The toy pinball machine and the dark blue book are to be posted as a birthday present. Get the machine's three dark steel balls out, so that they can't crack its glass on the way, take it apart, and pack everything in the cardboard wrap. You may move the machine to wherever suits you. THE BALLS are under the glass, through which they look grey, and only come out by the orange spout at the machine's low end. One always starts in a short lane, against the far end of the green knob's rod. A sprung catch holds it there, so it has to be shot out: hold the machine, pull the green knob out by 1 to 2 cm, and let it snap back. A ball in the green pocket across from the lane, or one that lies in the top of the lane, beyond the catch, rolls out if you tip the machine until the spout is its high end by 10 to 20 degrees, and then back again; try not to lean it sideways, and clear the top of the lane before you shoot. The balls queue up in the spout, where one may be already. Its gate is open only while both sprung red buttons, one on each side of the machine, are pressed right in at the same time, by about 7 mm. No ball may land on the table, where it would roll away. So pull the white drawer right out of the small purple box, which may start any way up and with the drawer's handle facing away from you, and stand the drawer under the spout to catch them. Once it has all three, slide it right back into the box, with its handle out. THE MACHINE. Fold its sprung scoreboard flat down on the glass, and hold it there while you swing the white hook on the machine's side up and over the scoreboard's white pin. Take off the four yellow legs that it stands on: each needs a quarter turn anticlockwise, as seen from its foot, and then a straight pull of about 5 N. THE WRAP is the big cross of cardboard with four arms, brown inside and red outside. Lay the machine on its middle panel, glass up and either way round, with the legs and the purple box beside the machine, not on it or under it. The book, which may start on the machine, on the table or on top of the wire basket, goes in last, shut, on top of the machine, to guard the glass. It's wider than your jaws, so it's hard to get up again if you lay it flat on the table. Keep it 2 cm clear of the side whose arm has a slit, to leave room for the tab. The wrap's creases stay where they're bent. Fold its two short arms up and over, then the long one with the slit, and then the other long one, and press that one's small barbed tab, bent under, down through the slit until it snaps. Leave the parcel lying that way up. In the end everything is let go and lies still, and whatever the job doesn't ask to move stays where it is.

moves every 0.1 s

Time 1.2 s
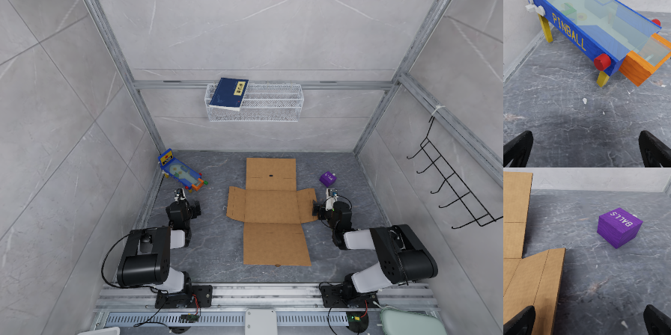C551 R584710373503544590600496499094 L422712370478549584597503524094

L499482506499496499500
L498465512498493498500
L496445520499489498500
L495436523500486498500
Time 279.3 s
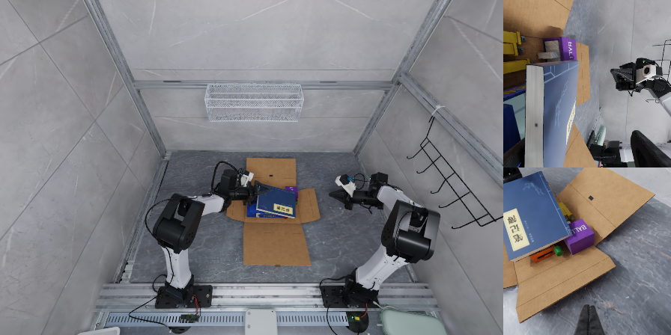C551 R586697373425551543551503586000 L516694371595528515529404496080

L495517495494497503500
L495517495494497503500
L488516495494497503500
L480515495493497503500
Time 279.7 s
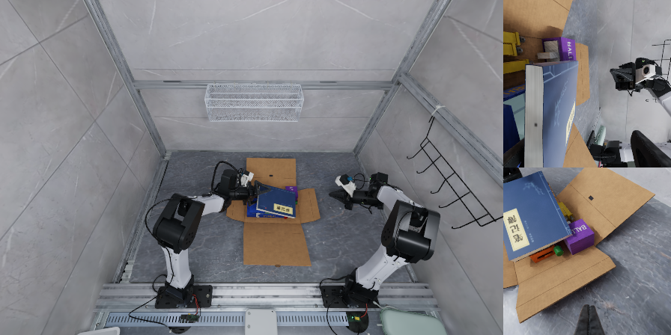C551 R586697373425551543551503586000 L516694371595528515529404496080

L473514495493497503500
L468513495494497504500
L466511494494497504500
L468507492495498504500
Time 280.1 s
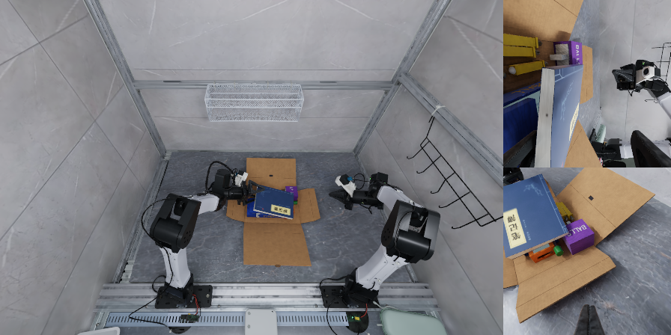C551 R586697373425551543551503586000 L509695372595528516529404497081

L463502490496499504500
L458499489497500504500
L459502489501503506500
L465507489505505508500
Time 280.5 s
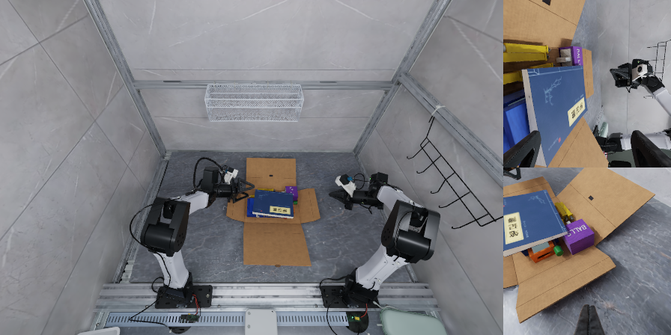C551 R586697373425551543551503586000 L498691373595528517530405491081

L474513488508508510460
L478516487510509511460
L479517488511509511460
L479520488510508512460
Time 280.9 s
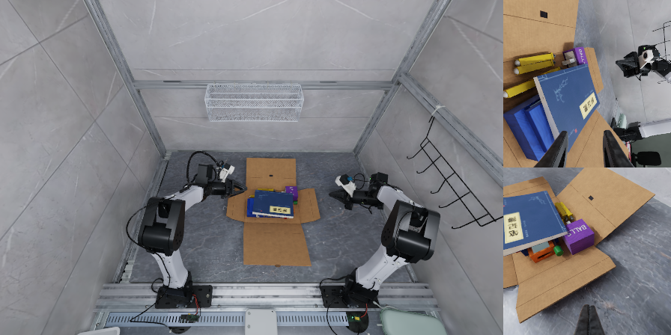C551 R586697373425551543551503586000 L493690374594531515534410473032

L479522488509508512469
L479525487509508512493
L478527488508508512500
L478528488507508512500
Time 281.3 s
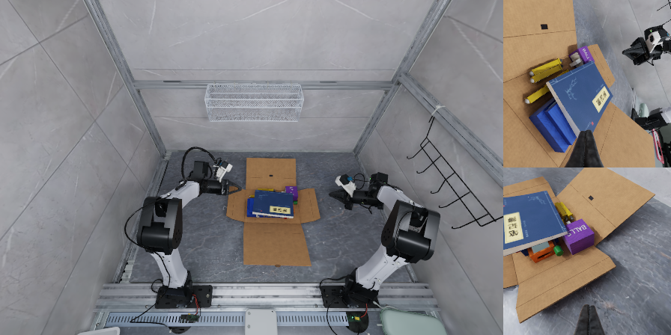C551 R586697373425551543551503586000 L487690374592536514537423449000

L478528488507508512500
L478528487508508512500
L478528487508508513500
L477528487507508513500
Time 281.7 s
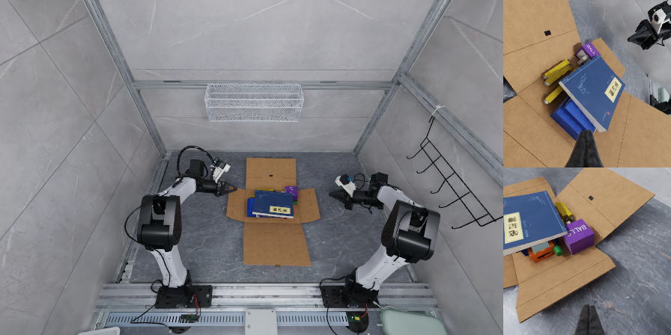C551 R586697373425551543551503586000 L482691375591539513537437432000

L477528488507508514500
L477528487507507514500
L477529486507507514500
L477529486507507514500
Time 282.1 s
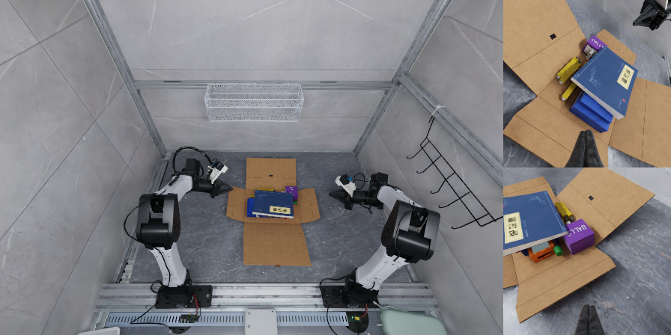C551 R586697373425551543551503586000 L477693376589544514535455418000

L476530487507508514500
L475532487507508514500
L474538486506508514500
L474542484506508514500
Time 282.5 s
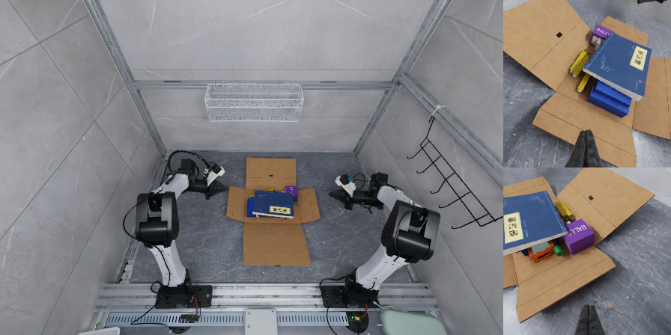C551 R586697373425551543551503586000 L471696377586548517531476408000

L475543484505507513500
L477542483503506512500
L480541481500505510500
L486538479495504508500
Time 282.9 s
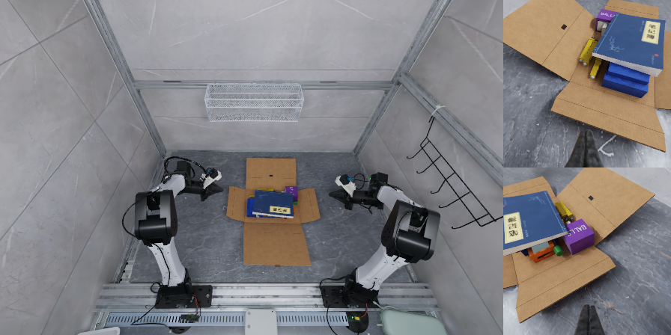C551 R586697373425551543551503586000 L466701379583552520526495404000

L488537479493503508500
L489535478492502507500
L488534478491502507500
L487535478491501506500
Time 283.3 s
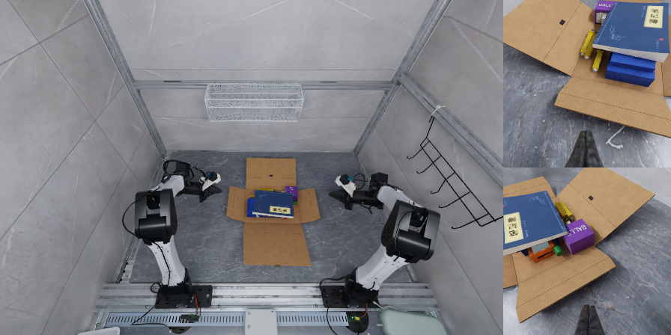C551 R586697373425551543551503586000 L464703379582553521523503403000

L487535478490501506500
L488535477490501506500
L490533477489500505500
L493531476487500505500
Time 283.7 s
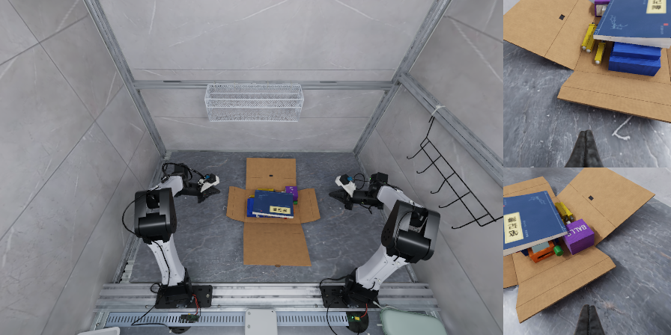C551 R586697373425551543551503586000 L462705380581554522520509402000

L494529476486499504500
L495528476485498503500
L495527476484498503500
L495527476484498503500
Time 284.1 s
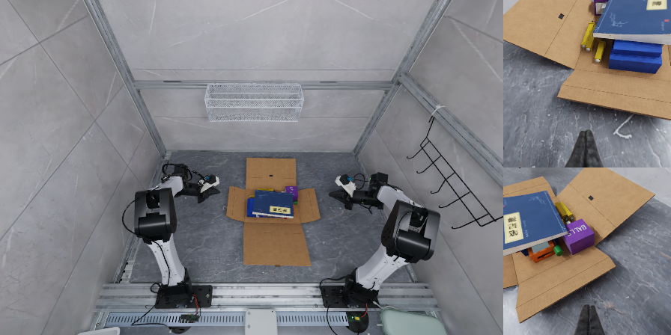C551 R586697373425551543551503586000 L462706380581554522520510403000

L495527476484498503500
L495527476484498503500
L495526476484498503500
L495527476483498503500
L495527476483498503500
L495526476483498503500
L495526476484498503500
L495525476484498503500
L495525476484498503500
L495525476483498503500
L495525476483498503500
L495525476483498503500
L495525476483497503500
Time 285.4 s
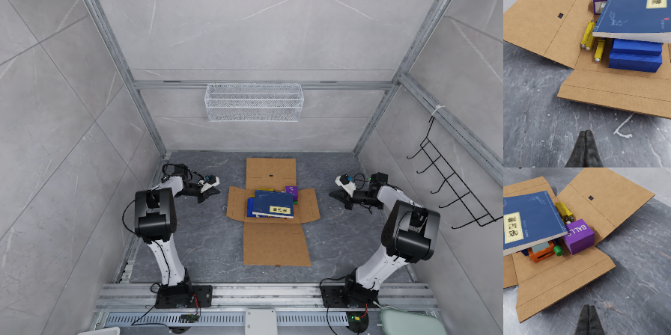C551 R586697373425551543551503586000 L461706380581555522519510402000

L495525476483497503500
L496523477484498502500
L497520478485498501500
L497519478485498501500
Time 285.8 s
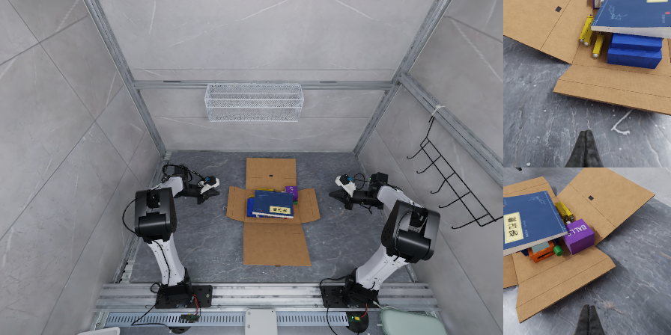C551 R586697373425551543551503586000 L461708379580556521520509402000

L498518479486498501500
L498518479486498501500
L498518479486498501500
R501511499499500499500 L498518479486498501500
R502521498499500497500 L498518479486498501500
R503529498498501496500 L498515482488498501500
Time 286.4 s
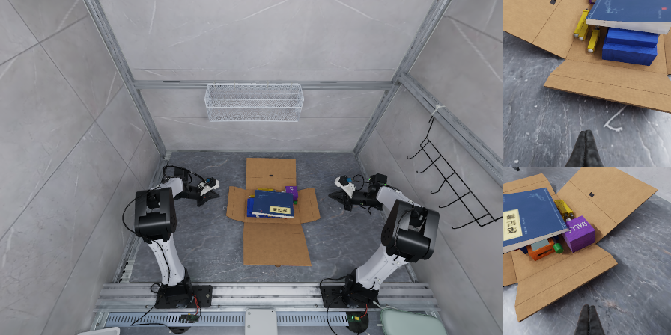C551 R586700372426552542551504586000 L461710376580558519520504402000

R503529499498501496500 L499510487491499500500
R504523501500500496500 L499505492494499500500
R504514503501500496500 L500502495496500500500
R503512503501500497500 L500501496497500500500
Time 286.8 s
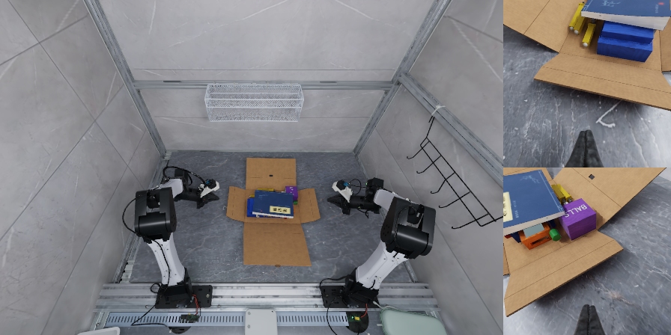C551 R586706372427555541552504585000 L460712375579559517521500402000

R502511502501500497500 L500501497
R502513500 L500501498
R501513500499500497500 L500501498
R501512500 L500501498
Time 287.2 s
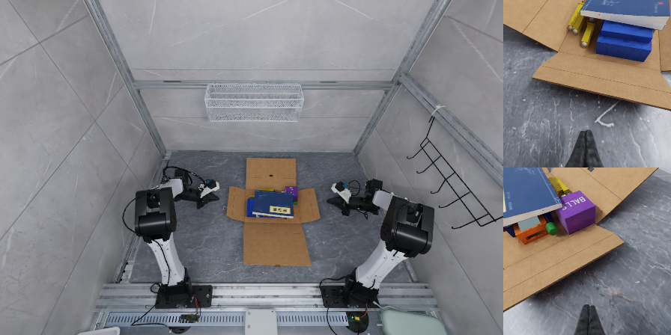C551 R587709371429557541552504585000 L460712374579559517521500402000

R502512501
R501511500
R500508500
R500505500
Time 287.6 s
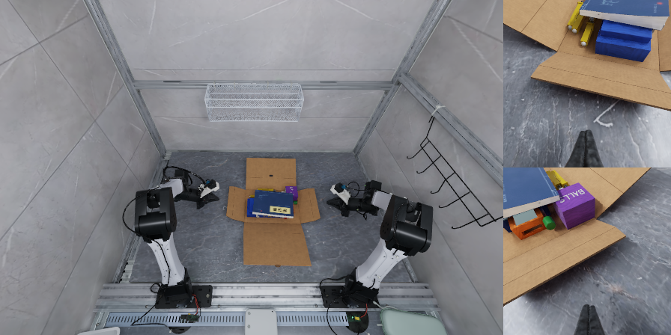C551 R587712371429557541552504585000 L460712374579559516521499402000

R500502501
R500502501
R500503500
R500502500
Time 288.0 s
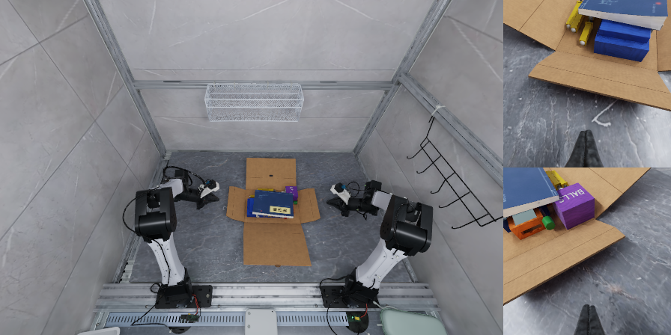C551 R587712372429557541552504585000 L460712374579559515521498402000

R500502500
R500503500
R500503500
R500503500
R500503500
R500503500
R500502500
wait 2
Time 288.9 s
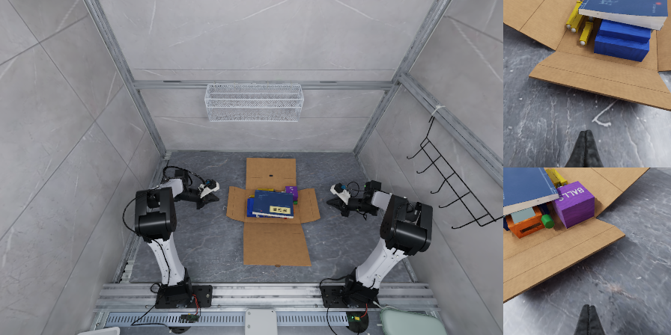C551 R587712372429558541552503585000 L460712374579559516521498402000

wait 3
R493506500 L505505501500499500500
R486511500 L510511501
R481513500 L517515500
R478512503 L522518497
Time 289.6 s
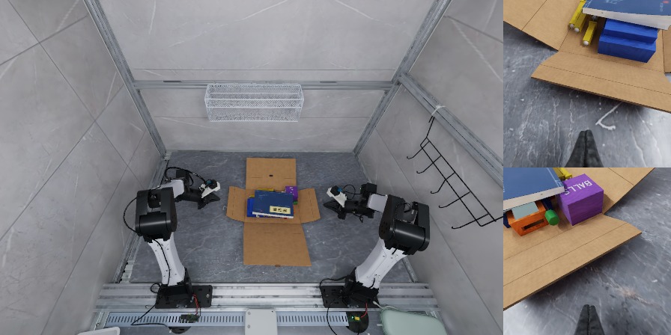C551 R583716370429558540551504586000 L462714374579559517522498402000

R480509506 L526519496
R481508507 L525517498
R483501508 L522510500
R484494508 L519503501
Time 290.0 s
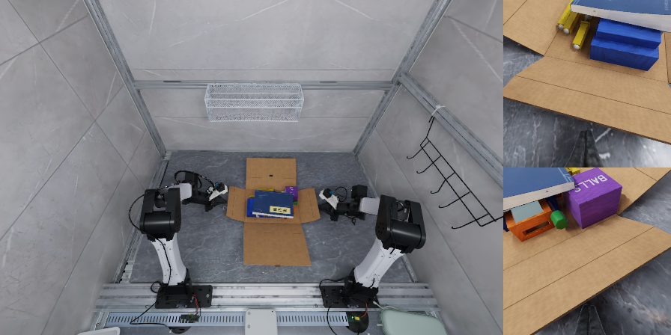C551 R576720370429559539551505586000 L469718374579559515521497402000

R488483509502502499500 L516492501
R490474508502502499500 L514485499
R490468507503502499500 L514478498
R486464506503501500500 L517471498
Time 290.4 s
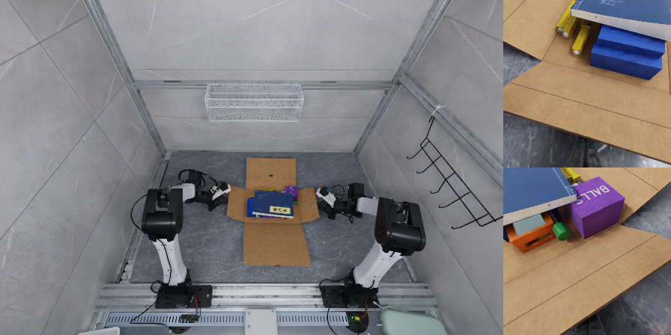C551 R573717370430560539552504585000 L472717374578561515523495403000

R483465505 L520467498503500499500
R482466505 L522467498503500499500
R480468505 L524469499
R479468505 L525470499503500499500
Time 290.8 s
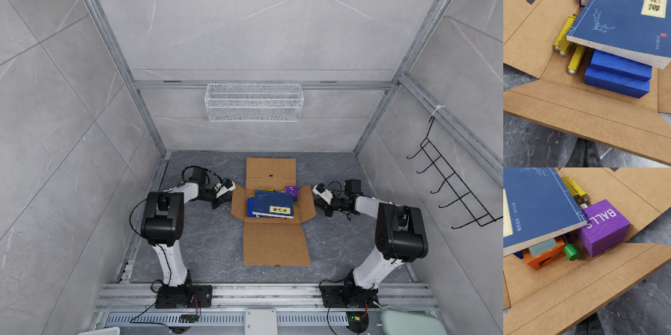C551 R568712371431561539551504586000 L478712373578561515523494403000

R478470505502501502500 L526471501504500499500
R476471506503501502500 L526471502504500498500
R475473506503502502500 L527472504505500498500
R475474508504502501500 L529472505506500498500
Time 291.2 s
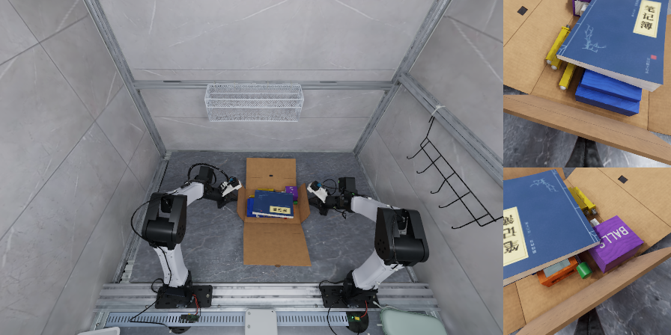C551 R561708370431562538551506586000 L485709372577562513523491403000

R482476508505501502500 L522475505507500498500
R489478508505501502500 L515476506508500498500
R489479508503501498500 L514478506507500503500
R484479508501501493500 L518478506506501508500
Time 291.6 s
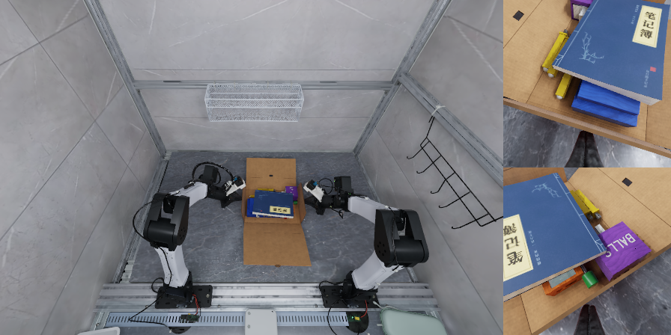C551 R558708370432564537552507585000 L488708372575564513524491403000

R481482508500500491500 L522480505505501510500
R482485507499500491500 L521485503504501510500
R482491504500500494500 L519494500503501507500
R479496503500499496500 L521499499503502504500
